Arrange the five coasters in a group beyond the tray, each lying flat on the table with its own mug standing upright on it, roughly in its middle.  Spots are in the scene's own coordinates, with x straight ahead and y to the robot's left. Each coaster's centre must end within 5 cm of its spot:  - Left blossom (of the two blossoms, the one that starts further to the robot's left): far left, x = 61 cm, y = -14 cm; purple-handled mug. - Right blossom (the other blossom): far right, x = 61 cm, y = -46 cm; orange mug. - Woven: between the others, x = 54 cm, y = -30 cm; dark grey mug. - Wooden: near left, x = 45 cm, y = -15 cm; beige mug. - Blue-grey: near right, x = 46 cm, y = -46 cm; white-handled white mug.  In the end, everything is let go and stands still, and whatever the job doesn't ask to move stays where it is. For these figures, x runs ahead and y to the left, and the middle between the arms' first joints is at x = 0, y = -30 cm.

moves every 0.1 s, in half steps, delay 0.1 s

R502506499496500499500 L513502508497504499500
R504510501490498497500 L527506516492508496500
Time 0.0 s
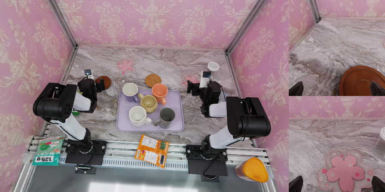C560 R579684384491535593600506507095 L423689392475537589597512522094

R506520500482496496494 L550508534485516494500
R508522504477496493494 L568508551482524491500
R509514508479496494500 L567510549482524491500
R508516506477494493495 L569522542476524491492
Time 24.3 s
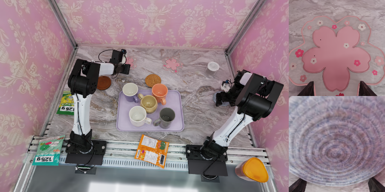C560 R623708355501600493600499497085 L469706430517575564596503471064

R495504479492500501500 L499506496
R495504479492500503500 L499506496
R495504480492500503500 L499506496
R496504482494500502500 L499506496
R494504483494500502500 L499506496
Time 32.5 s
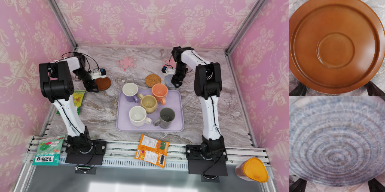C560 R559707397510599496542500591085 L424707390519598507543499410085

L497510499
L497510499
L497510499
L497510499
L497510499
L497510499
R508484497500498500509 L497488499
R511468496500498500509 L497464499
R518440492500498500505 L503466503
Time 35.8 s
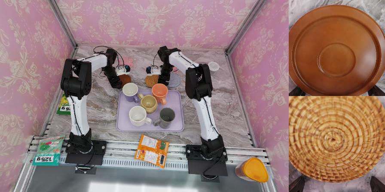C560 R531708400486599502515500599090 L459707397515599507543500410085

R496498499502498506500 L534478514505498490500
R495504498 L536480513505498490500
R494506496 L534480512505498490500
R496506495 L529480509505500490500
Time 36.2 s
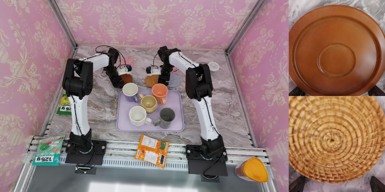C560 R531708400486599503515500599090 L461707398515599508544501410085

R496506495 L524478509504500488500
R496506495 L522478507504500488500
R496506495 L522478507504500488500
R496506495 L522478507504500488500
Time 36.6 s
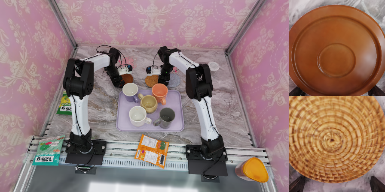C560 R531708400485599503515499599090 L462707398514599508544501410085

R496506495 L522480507504500488500
R496506495 L520480508505500490500
R499506496 L515480507506500492500
R501506497 L510482509506500494500
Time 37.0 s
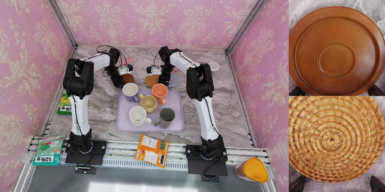C560 R531708400483599503516500599090 L463707398518598507544499410085

R501506497 L503484509506500498500
R501506496 L499484509
R501506496 L497486510
R501506497 L497486510
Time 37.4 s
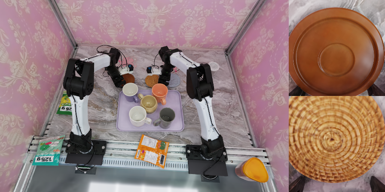C560 R531708400483598503515499599090 L465707398519598507543497410085

R501506496 L496486508
R501506497 L497486510
R501506497 L496486508
R501506497 L496488508
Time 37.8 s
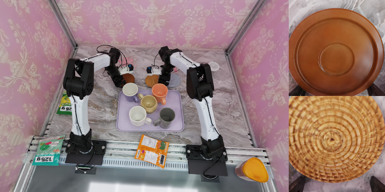C560 R531707400483598503515499599090 L465706398520598508543498410085

R501506497 L495494504
R501506497 L494500502
R501506497 L495504498
R501506497 L497504497
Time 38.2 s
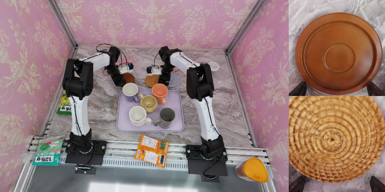C560 R531707400483598503515499599090 L465705399519598510543500410085

R501506497 L497504497
R501504497 L499504496
R501506497 L499504496
R499504498 L499504496
R499504498 L499504496
R499504498 L499504496
R500504500 L501504496
R500488500 L496488495497500499509
R500472500 L491472492497500499509
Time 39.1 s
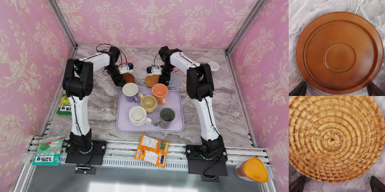C560 R531707400483598503515499599090 L464705399519598510543501410087

R492474501 L484442491499500498505
R484474503 L482416489
R482476504 L481418494
R477476506503504501500 L489416487502498495500
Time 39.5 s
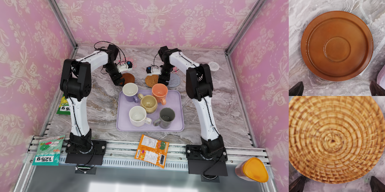C560 R530707400484599502514500599090 L463698398519598510544501410093

R475476507503508503500 L498422475501496491500
R472478510501512504500 L504422469500494487500
R472478512502518506500 L513416464504490480500
R475478513503524508500 L522416459506486475500
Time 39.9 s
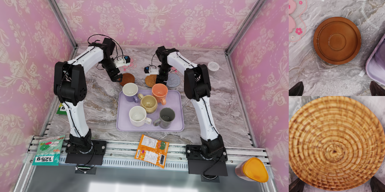C560 R527708400484599503516500599090 L462685396521597515545504411093

R477478512503530509500 L527422450505484473500
R481478513503524509500 L525452462501488478500
R479480513503528509500 L535480454502486476492
R475480515506532511500 L549504441505486471492
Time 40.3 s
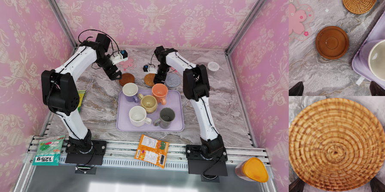C560 R525707401483599504527501596090 L464671390530592524552505415091

R475480515506530511500 L548512441505488473484
R474482517506534511500 L549508458513486470484
R474482517506538513500 L550510479519484470484
R479480513506530511500 L538516487513488476484
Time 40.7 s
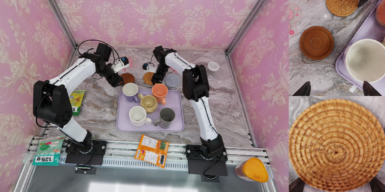C560 R523707402482598508539500592090 L468674379536589527557502418071

R479482513506532511500 L535510497512490481484
R476482517508536510500 L530502509513492483484
R475482519508542510500 L523502505510494486484
R476482521510546511500 L517500507507496489490
